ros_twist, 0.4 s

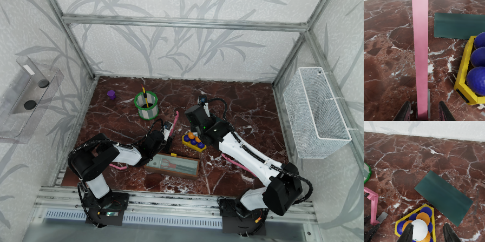R 331 -105 220, 75 2 -66, 7 -100 5, 31. L 323 43 48, 74 -41 -53, -49 -87 -1, 33. Camera -139 -43 972, 51 3 -86, 6 -100 0

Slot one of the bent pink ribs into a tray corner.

right_twist: {linear: {x: 0.000, y: -0.001, z: 0.000}, angular: {x: 0.00, y: 0.00, z: 0.00}}
right_gripper: {position: 0.032}
left_twist: {linear: {x: 0.001, y: -0.003, z: -0.001}, angular: {x: 0.00, y: 0.01, z: 0.00}}
left_gripper: {position: 0.032}
